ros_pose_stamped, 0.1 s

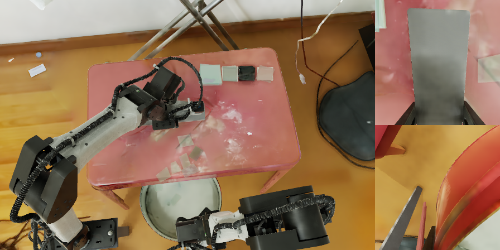R -16 -72 -95, -1 -2 -100, 74 68 -2, 4. L 319 14 73, 23 -26 -94, -97 1 -24, 52. Camera 3 -9 856, 33 -3 -94, -11 -99 -1
right_pose: {position: {x: -0.0163, y: -0.0720, z: -0.0954}, orientation: {x: 0.403, y: 0.915, z: -0.010, w: 0.002}}
right_gripper: {position: 0.0038}
left_pose: {position: {x: 0.3190, y: 0.0136, z: 0.0734}, orientation: {x: 0.680, y: -0.711, z: 0.179, w: 0.007}}
left_gripper: {position: 0.0516}

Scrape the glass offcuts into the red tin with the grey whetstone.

right_pose: {position: {x: -0.0163, y: -0.0825, z: -0.0951}, orientation: {x: 0.405, y: 0.914, z: -0.008, w: 0.001}}
right_gripper: {position: 0.0000}
left_pose: {position: {x: 0.3181, y: 0.0040, z: 0.0578}, orientation: {x: 0.681, y: -0.710, z: 0.179, w: 0.006}}
left_gripper: {position: 0.0106}
